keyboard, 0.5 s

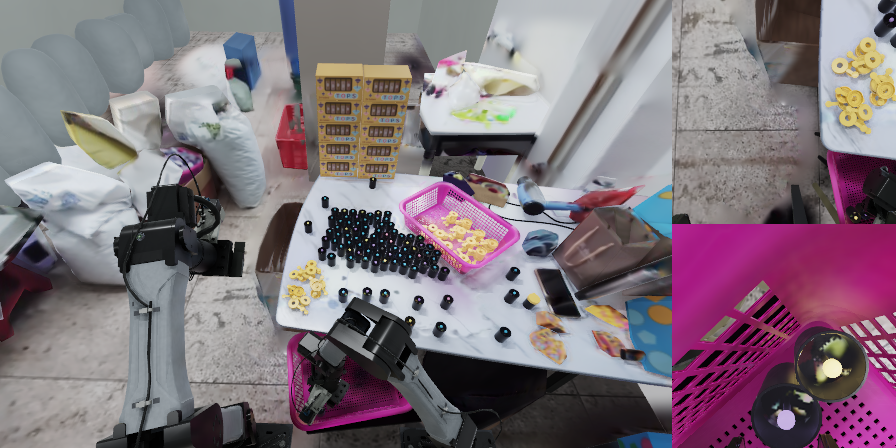R -34 990 218, -16 94 -31, -84 4 54, 36. L -246 529 379, 1 87 50, 100 0 -2, 92. Camera 846, 0 74 68, 100 0 0

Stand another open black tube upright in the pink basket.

R> d15 r105 w48 i1 e6 x1
